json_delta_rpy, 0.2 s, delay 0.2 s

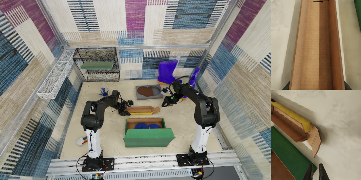R 370 -175 84, -5 58 -81, 31 -77 -56, 10. L 370 103 20, -1 -70 -72, -100 -1 3, 60. Camera -104 67 878, 63 -2 -77, -4 -100 -1

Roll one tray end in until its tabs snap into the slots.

{"right": {"position": {"x": -1.0, "y": 0.3, "z": -26.6}, "rotation": {"roll": 1.6, "pitch": 0.7, "yaw": -1.0}, "grip": 0.00}, "left": {"position": {"x": 0.0, "y": 0.0, "z": -0.2}, "rotation": {"roll": 0.0, "pitch": 0.0, "yaw": 0.3}, "grip": 0.63}}
